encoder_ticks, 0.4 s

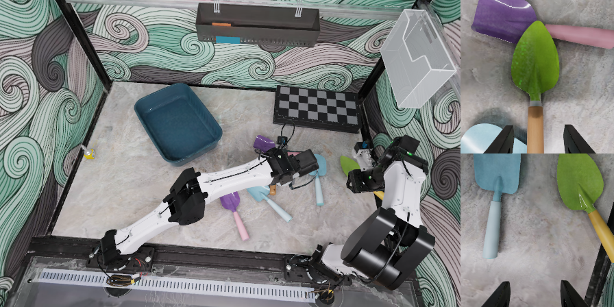R joints -29 81 61 -60 -9 -40, 242 -420 133, 24 4 -97, 16 -99 0, 47. L joints -65 149 142 -66 -25 -58, 297 -179 82, 50 -7 -87, -8 -100 3, 46. Camera -110 -36 893, 50 2 -87, 6 -100 1
1714,2973,2748,1360,1951,1597,47,1306,3744,3663,1298,1764,1393,46

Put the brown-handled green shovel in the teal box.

1714,2973,2748,1360,1951,1597,46,1302,3751,3665,1282,1755,1396,46
